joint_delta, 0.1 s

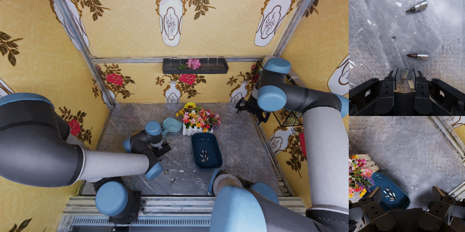R joints -205 -116 116 -89 -91 17, 329 -310 317, -1 -1 -100, -67 -74 1, 85. L joints -233 -94 150 -147 -90 93, 281 150 32, 0 0 -100, -55 84 0, 26. Camera -120 36 880, 64 2 -77, 1 -100 -2

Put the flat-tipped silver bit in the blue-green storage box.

L497523506472500497501
